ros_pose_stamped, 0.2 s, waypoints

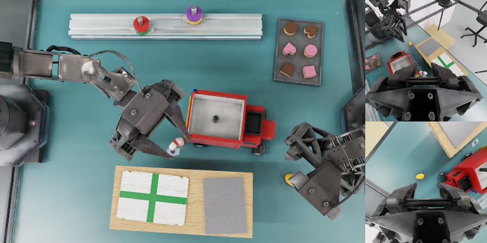R -104 -227 97, -11 26 -96, 67 74 13, 63. L -74 26 201, -49 -63 -59, -79 61 0, 41. Camera -167 -9 796, 23 4 -97, 1 -100 -4
right_pose: {position: {x: -0.1043, y: -0.2266, z: 0.0973}, orientation: {x: -0.348, y: -0.926, z: -0.105, w: 0.099}}
right_gripper: {position: 0.0631}
left_pose: {position: {x: -0.0741, y: 0.0256, z: 0.2008}, orientation: {x: 0.392, y: -0.802, z: 0.197, w: 0.405}}
left_gripper: {position: 0.0409}

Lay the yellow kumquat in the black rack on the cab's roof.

right_pose: {position: {x: -0.1193, y: -0.2267, z: 0.0823}, orientation: {x: -0.310, y: -0.949, z: -0.048, w: 0.046}}
right_gripper: {position: 0.0625}
left_pose: {position: {x: -0.0737, y: 0.0245, z: 0.2064}, orientation: {x: 0.389, y: -0.800, z: 0.199, w: 0.411}}
left_gripper: {position: 0.0396}
